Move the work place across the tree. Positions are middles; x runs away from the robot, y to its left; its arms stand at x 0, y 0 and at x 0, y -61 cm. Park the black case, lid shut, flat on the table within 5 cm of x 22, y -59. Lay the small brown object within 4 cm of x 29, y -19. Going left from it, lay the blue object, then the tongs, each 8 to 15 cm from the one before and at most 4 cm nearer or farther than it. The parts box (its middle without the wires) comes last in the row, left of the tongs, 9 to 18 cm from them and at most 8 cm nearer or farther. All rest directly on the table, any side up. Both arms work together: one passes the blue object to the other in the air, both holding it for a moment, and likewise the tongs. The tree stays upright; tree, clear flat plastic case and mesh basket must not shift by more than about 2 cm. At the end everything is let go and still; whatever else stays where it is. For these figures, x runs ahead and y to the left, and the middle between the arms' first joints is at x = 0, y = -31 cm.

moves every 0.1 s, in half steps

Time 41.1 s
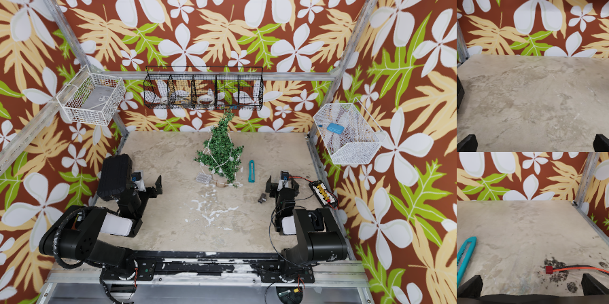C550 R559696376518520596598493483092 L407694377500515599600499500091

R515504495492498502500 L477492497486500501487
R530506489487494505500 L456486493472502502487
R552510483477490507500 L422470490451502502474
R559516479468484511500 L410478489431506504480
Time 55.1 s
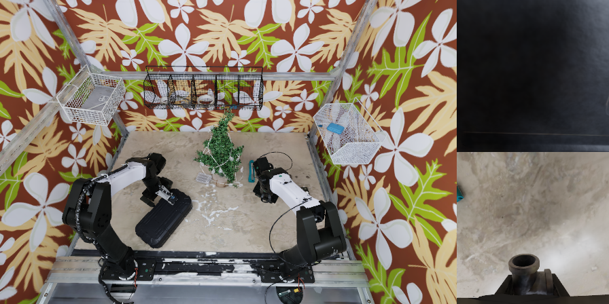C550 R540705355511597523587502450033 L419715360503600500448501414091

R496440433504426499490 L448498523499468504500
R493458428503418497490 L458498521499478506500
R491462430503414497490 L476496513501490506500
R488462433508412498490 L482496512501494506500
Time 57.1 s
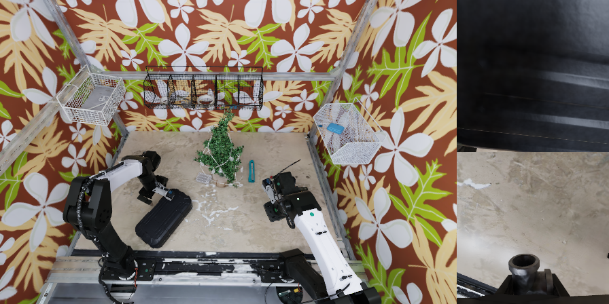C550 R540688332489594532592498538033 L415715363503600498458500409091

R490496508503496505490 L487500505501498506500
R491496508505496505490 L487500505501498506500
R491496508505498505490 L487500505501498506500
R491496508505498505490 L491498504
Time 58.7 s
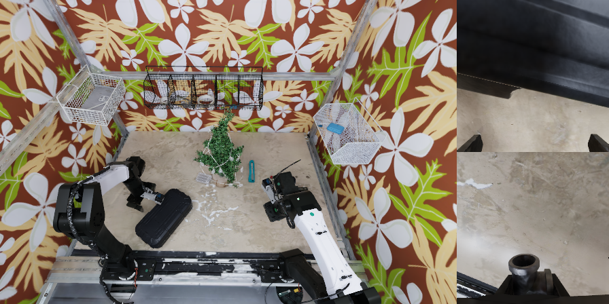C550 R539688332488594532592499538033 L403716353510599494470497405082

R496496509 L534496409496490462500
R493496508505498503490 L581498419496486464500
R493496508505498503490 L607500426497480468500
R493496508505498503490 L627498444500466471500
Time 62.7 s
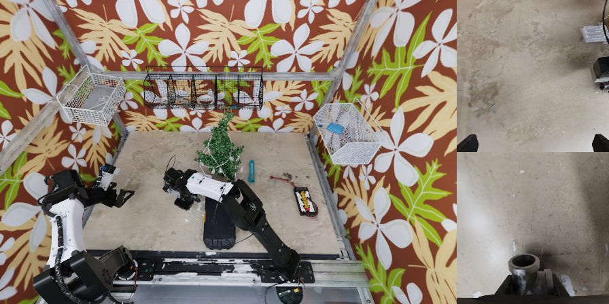C550 R448719352482598508541500591035 L393678352534569564590495457089

R503526505502498498535 L503476516517504503500
R505526505500500498529 L503476516517504503500
R505522503 L503478514517504503500
R507522503 L503478514515504503500
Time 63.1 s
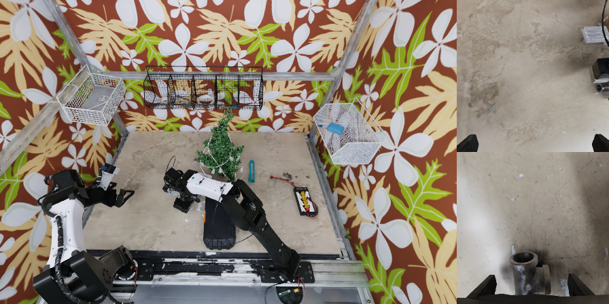C550 R448720353481598509540500591066 L393677352534569564590495457089

R507522503 L503478514515506503500
R509522502 L503478514515506503500
R514478497499500494500 L503478514515506503500
R517432494496500493500 L503478514515506503500
R515434495498500492500 L503478514515506503500
R510448498 L501480512515504503500
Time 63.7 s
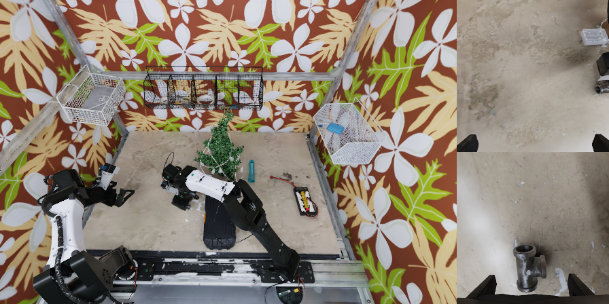C550 R448713353481598509540500591066 L393677353535567565590495456089

R517480492499500494500 L500482510513504503500
R517490492497500495500 L501488506509502504500
R510488498 L501492504507502503500
R508488498 L500494502
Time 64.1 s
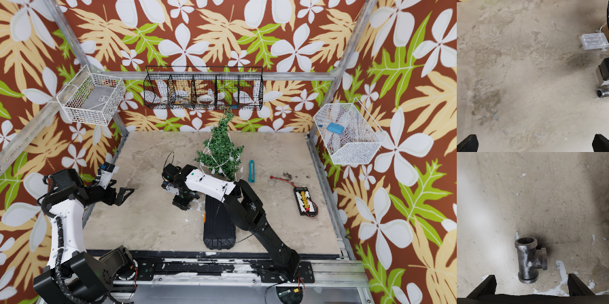C550 R449713352483598507540500591066 L393675354535565567590497456089

R506486499 L500496500
R504486501 L500496500
R504486501
R504486501
R504486501
R502486502
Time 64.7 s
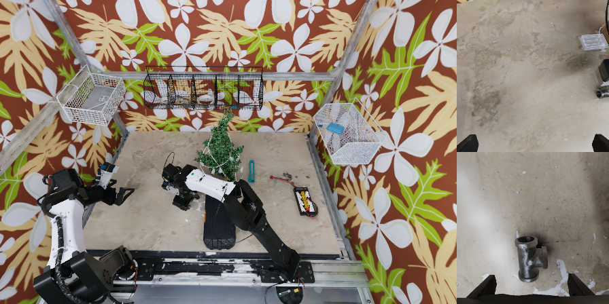C550 R449713352484598507540500591066 L393675354535565567589497455089

R502486502
R502486502
R500486502
R500486502
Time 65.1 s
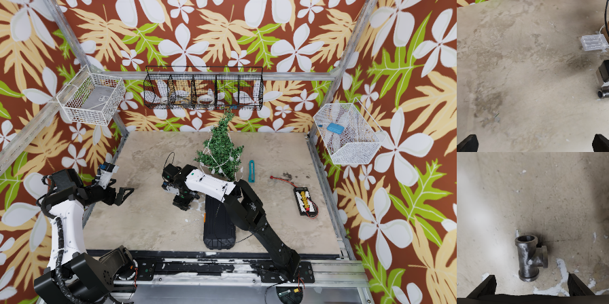C550 R450713352484598507540501591066 L393674354535564568589499455089

R500486502
R500486502
R512458489507500513500
R522428477511500522500
R548396455517504531500
R555372449521510541500
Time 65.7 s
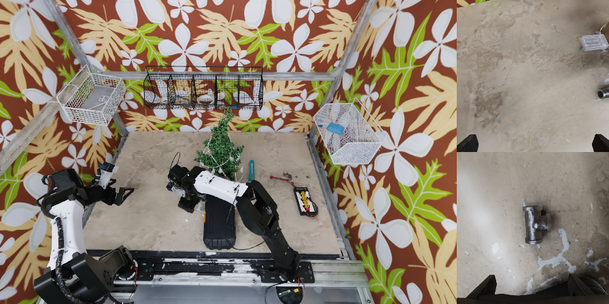C550 R458704346479597510541499591066 L393674354535564568589499455089

R573384437520520537500
R584402435517528531500
R596422441513534524500
R603432447512538520500
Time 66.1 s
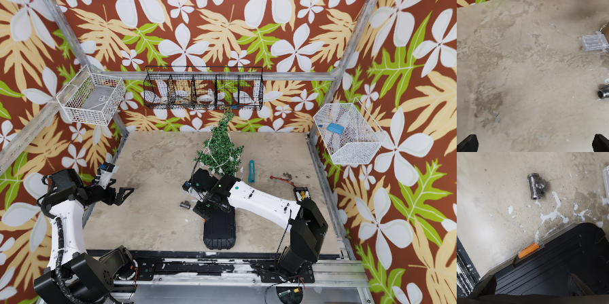C550 R475686334465591522551499586066 L393674354535564568589499455089

R612432470514544517500
R625434484514550516500
R636438506515556511500
R646444522514562509500
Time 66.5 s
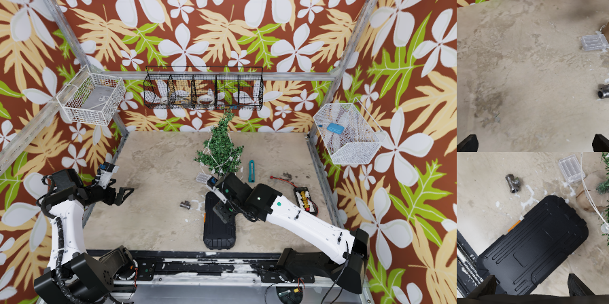C550 R494671331461583539569498572066 L393674354535564568589499455089

R653448535516566507500
R654450541516566507500
R652450543515564505500
R649448546516562507500
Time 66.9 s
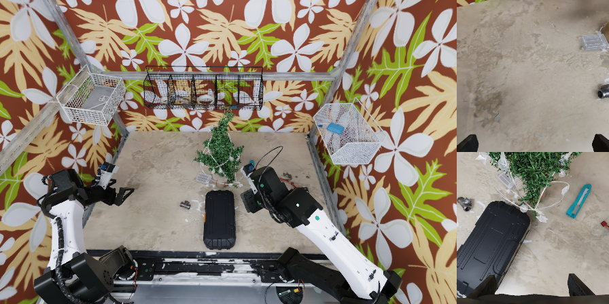C550 R520661338474576559591498542066 L393675354535564568589499455089

R636440555518556506500
R626428565520548508500
R607424579522538508500
R595422592524530505500
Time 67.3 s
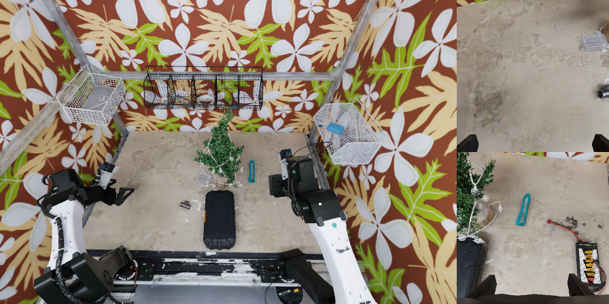C550 R545650347496569572600498508066 L393675354535564568589499455089

R578424614523522503500
R572422634525520503500
R568416647529518500500
R569412653531518500500
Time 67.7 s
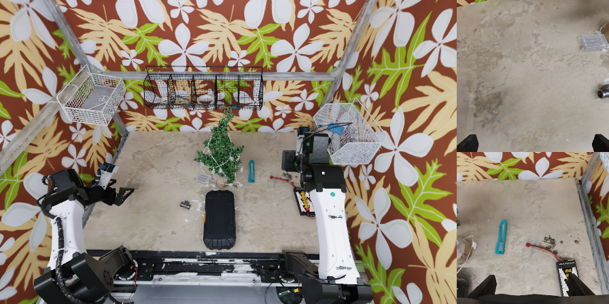C550 R558641366507565576600499492066 L393675354535564568589499455089

R573408652532520497500
R577406651534522497500
R593422638532526495500
R608440624528530496500
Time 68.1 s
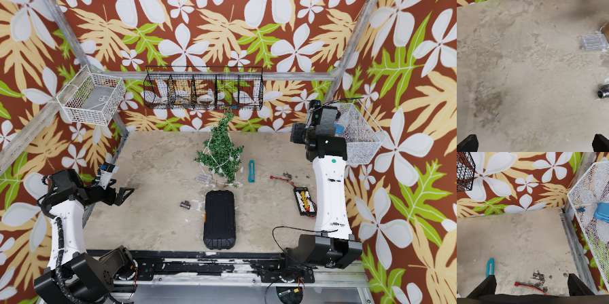C550 R571630387516556581598499481066 L393675354535564568589499455089

R633464598524536497509
R650478582522538497509
R664492567522540495511
R669496564521540493507
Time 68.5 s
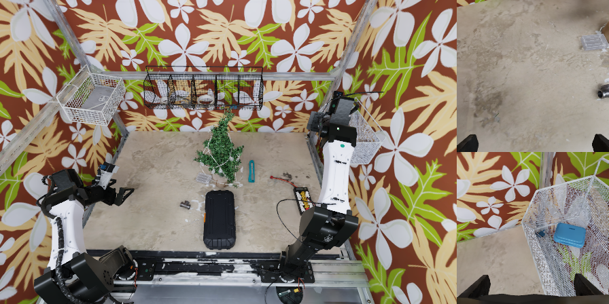C550 R595630398533552579593499462079 L393675354535564568589499455089

R645512559512530499507
R621524558505522503500
R583546552492510512500
R554568544479500519500
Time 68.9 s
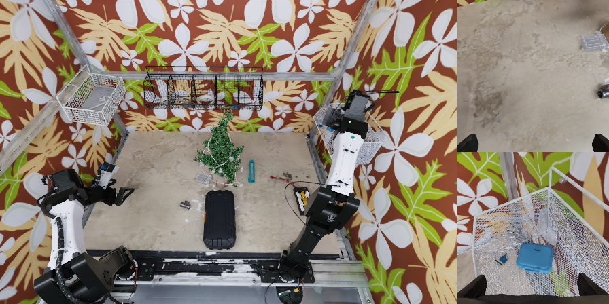C550 R614634405542553574587499451084 L393675354535564568589499455089

R531578532474496522500
R520582524472494524500
R507566513479496519500
R502544508486496513500
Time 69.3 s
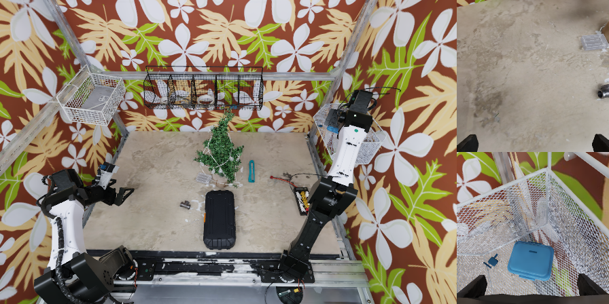C550 R617641409537563569588501452084 L393675354535564568589499455089

R498530502491498508500
R502516508
R506518511
R507518513
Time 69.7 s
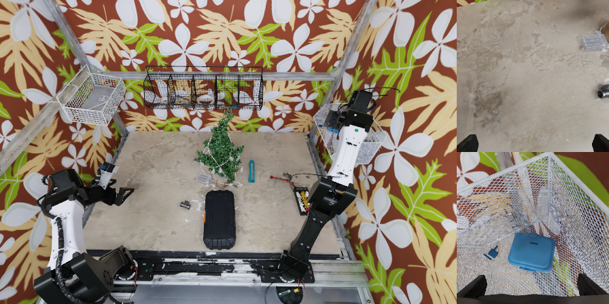C550 R616643407534566566588502452084 L393675354535564568589499455089

R507516515
R507516515
R507516515
R507516515
R507516515
R507516515
R507516515
R515536532502496500500
R525554548502492500500
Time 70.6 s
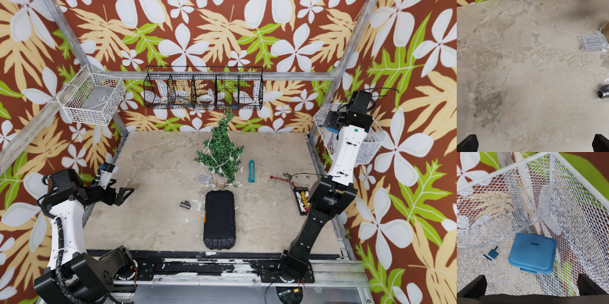C550 R617645408533567566588502453084 L393675354535564568589499455089

R531568561500490498500
R535570568501490496500
R523556550501492496500
R513532532507494494500
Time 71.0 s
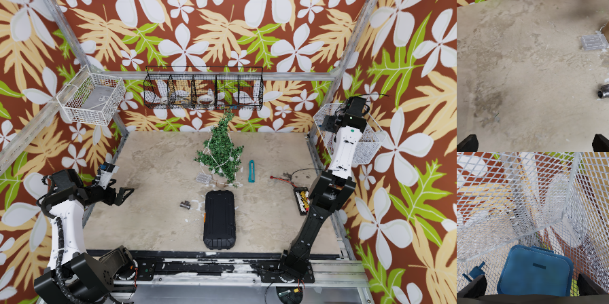C550 R619656415530569566590502457084 L393675354535564568589499455089

R500500500500500500500
R500500500500500500500
R499500496
R502506500
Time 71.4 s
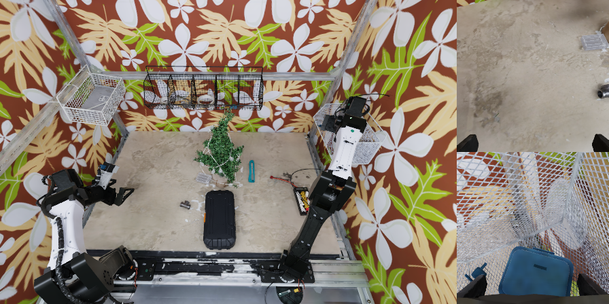C550 R619655415530568567591502458084 L393675354535564568589499455089

R502506502
R503506503
R503504503
R503504503
R503504503
R505508503
R505510503
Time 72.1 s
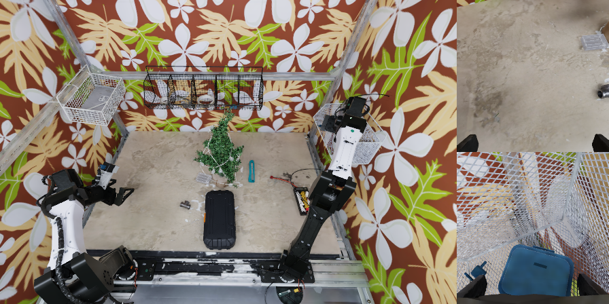C550 R619656415530569566591502458084 L393675354535564568589499455089

R505514503
R505516505
R504518501
R503522495
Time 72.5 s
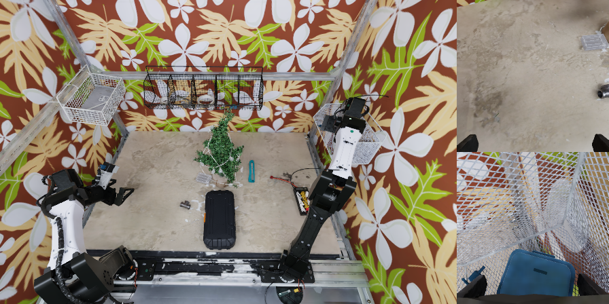C550 R619656416530567568591502458084 L393675354535564568589499455089

R501520496
R501520494
R501520494495502503500
R501520494495502503500
R501522494495502503500
R501520494495502503500
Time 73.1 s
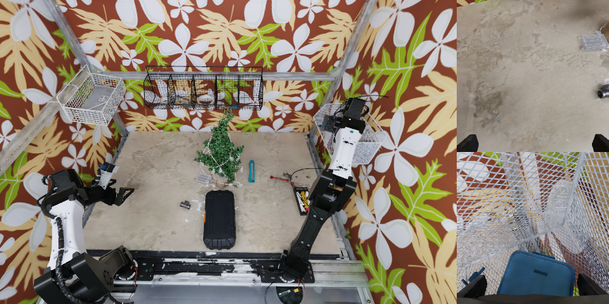C550 R620656416530566568591502458084 L393675354535564568589499455089

R501520494495502503500
R500520492495502503500
R500520492495502503500
R502520491495502503500
R500520492493502504500
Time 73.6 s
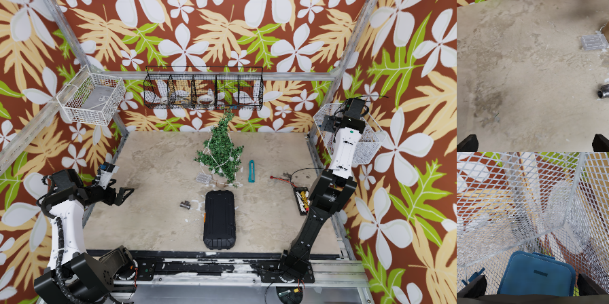C550 R620656416530566568591502458084 L393675354535564568589499455089

R500522492493502504500
R500520492495502503500
R502524491493502504492
R502526491493502504492
R502530491493502504500
R500532492493502504500
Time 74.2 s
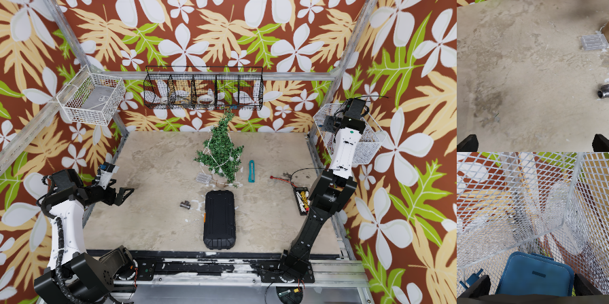C550 R620656417531566569591501458077 L393675354535564568589499455089

R500534490493502506500
R499538488493502506500
R499538488491502506500
R499538488489502506500
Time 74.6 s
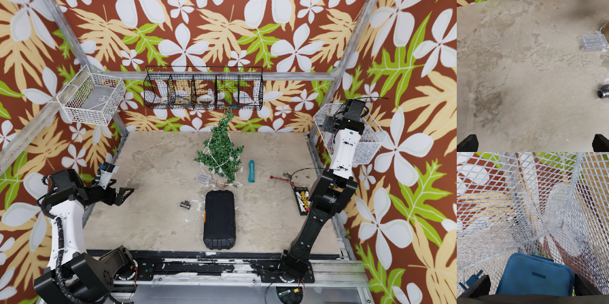C550 R620656417531564570591501458077 L393675354535564568589499455089

R499538488489502506500
R499538488489502506500
R499538488489502506500
R499538486488502509500
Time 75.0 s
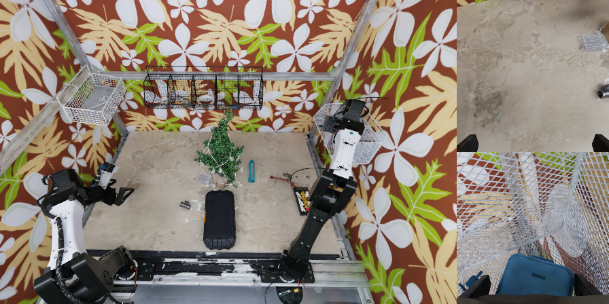C550 R620656417532564570591501458077 L393675354535564568589499455089

R499536486488502509500
R499536486488502509500
R497536486488502509500
R497536486489502506500
R499536486489502506500
R497536486488502509500
R499536486488502509500
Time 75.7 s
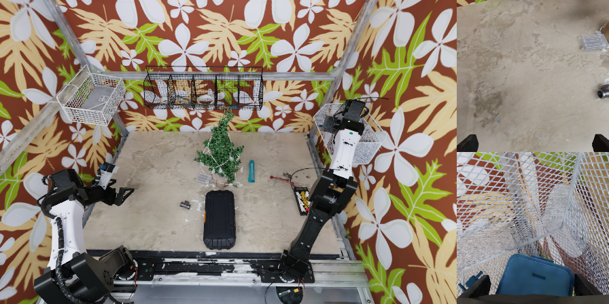C550 R620656417532564570591501458077 L393675354535564568589499455089

R499536486488502509500
R501526485486502503500
R503516485483502497500
R505518485482502494500
R504524491484502491500
R503526497488502490500
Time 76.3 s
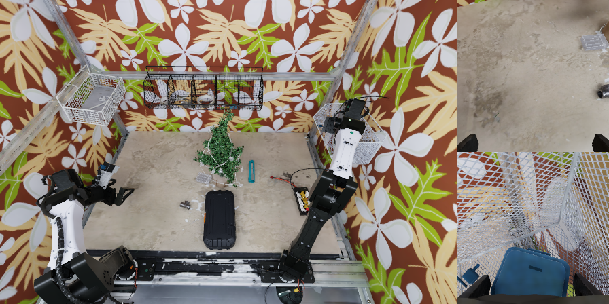C550 R620656415533566567591498458077 L393675354535564568589499455089

R503530497489502494500
R503528497491502496460
R501528496491502498460
R499528496492502500460
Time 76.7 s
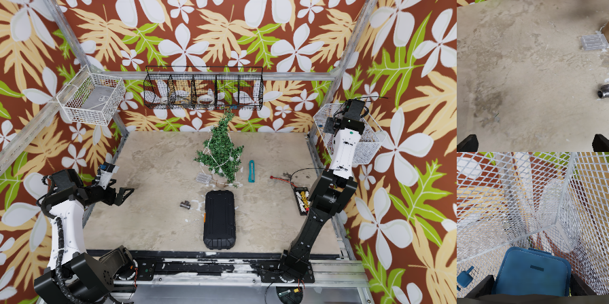C550 R621657415535566567590495458069 L393675354535564568589499455089

R499528496490502500460
R499528496490502502460
R498496482490502502490
R497466468490502502490
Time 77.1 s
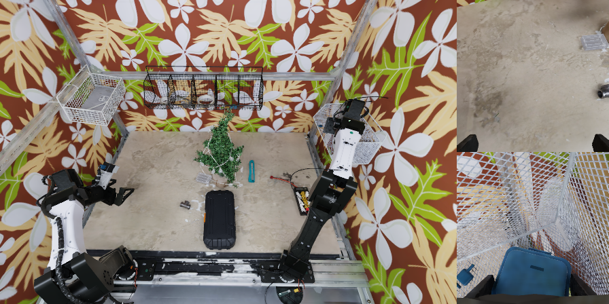C550 R621656414534567566590495458069 L393675354535564568589499455089

R486418452500504498490
R476380446513508493490
R455364442530514489490
R434338440550520483490
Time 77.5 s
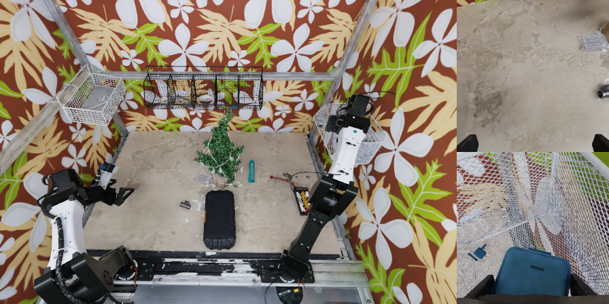C550 R617648406536567564589496455069 L393675354535564568589499455089

R400348444552506485490
R372362464550490485490
R357398473539474492490
R351436472526466497490
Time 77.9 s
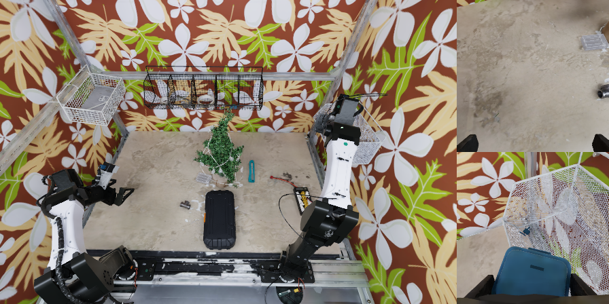C550 R596633396534555576592498460069 L393675354535564568589499455089

R350458460519462504490
R348464449519458510490
R356468428521462522490
R361474413522464534490
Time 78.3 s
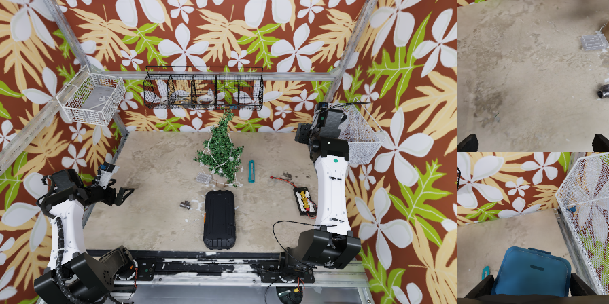C550 R573634386514555582598506480069 L393675354535564568589499455089

R368488397521468549490
R374496390519470559490
R375504385518470566490
R373504386517470568490
